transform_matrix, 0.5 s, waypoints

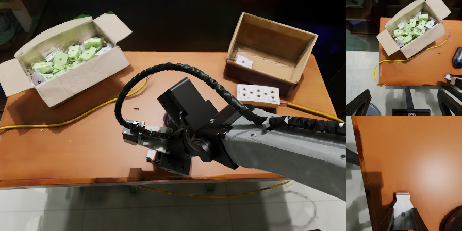R 227 21 24, 10 49 -87, 98 -22 -1, 26. L 274 277 303, 45 0 -89, 2 -100 1, 93. Camera 54 5 553, 45 -3 -89, -3 -100 2
right matrix: 0.190 0.976 0.103 0.227 0.846 -0.216 0.487 0.021 0.498 -0.006 -0.867 0.024; gripper: 0.026
left matrix: 0.893 0.020 0.449 0.274 0.024 -1.000 -0.003 0.277 0.449 0.013 -0.894 0.303; gripper: 0.093

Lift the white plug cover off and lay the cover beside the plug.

right matrix: 0.187 0.977 0.103 0.236 0.850 -0.213 0.483 0.015 0.493 -0.003 -0.870 0.037; gripper: 0.020
left matrix: 0.893 0.020 0.449 0.274 0.024 -1.000 -0.003 0.277 0.449 0.013 -0.893 0.303
